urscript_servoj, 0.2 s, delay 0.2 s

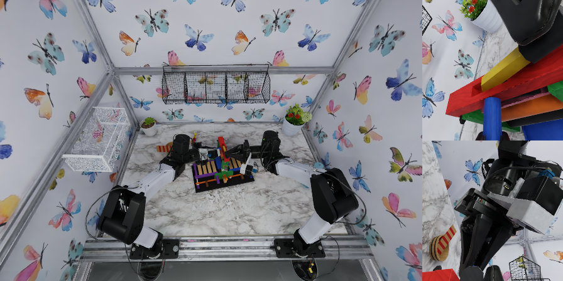R joints 21 99 58 34 -70 -87, 322 -6 249, -3 100 -3, 16 3 99, 0. L joints -23 87 54 9 34 60, 370 55 212, 50 -80 -34, -71 -15 -68, 12. Camera -117 68 881, 63 0 -78, -1 -100 0
servoj([0.3746, 1.7202, 1.0054, 0.5912, -1.2298, -1.5193]) # right
rq_move(255) # right
servoj([-0.3938, 1.5153, 0.9442, 0.1597, 0.5883, 1.0433]) # left
rq_move(223) # left

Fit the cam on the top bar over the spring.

servoj([0.3764, 1.7158, 0.9984, 0.5829, -1.2122, -1.5177]) # right
servoj([-0.3943, 1.5156, 0.9444, 0.1597, 0.5873, 1.0433]) # left
rq_move(188) # left
